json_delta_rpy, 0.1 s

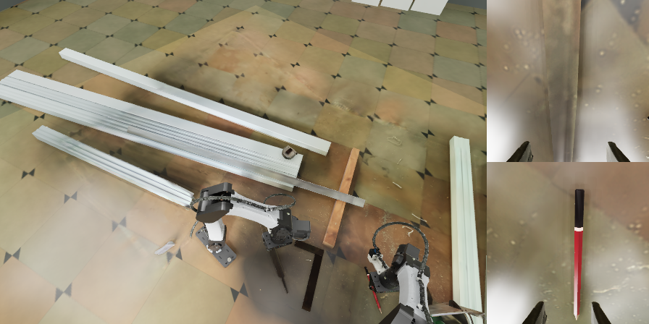R 320 -252 56, -4 -1 -100, 77 -64 -2, 38. L 165 114 60, -1 0 -100, 89 -45 -1, 60. Camera -164 -40 1095, 41 42 -81, 72 -70 0

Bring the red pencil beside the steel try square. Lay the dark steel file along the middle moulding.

{"right": {"grip": 0.40}, "left": {"grip": 0.63}}
